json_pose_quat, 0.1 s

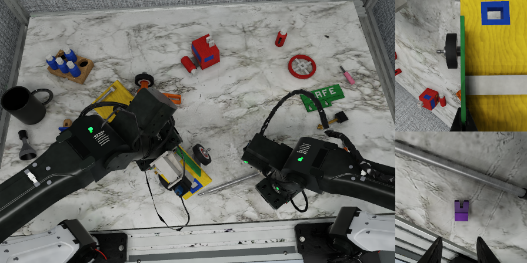R 110 -156 60, 0 0 -100, 59 -81 0, 38. L 204 78 170, 30 -36 -88, -41 79 -46, 4. Camera -24 27 790, 38 -1 -93, -5 -100 -1
{"right": {"position": [0.110, -0.156, 0.060], "rotation": [0.001, 0.951, 0.309, 0.000], "gripper": 0.038}, "left": {"position": [0.204, 0.078, 0.170], "rotation": [0.104, -0.243, 0.939, -0.219], "gripper": 0.004}}

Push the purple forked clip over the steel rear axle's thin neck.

{"left": {"position": [0.207, 0.073, 0.164], "rotation": [0.093, -0.237, 0.942, -0.218], "gripper": 0.000}}
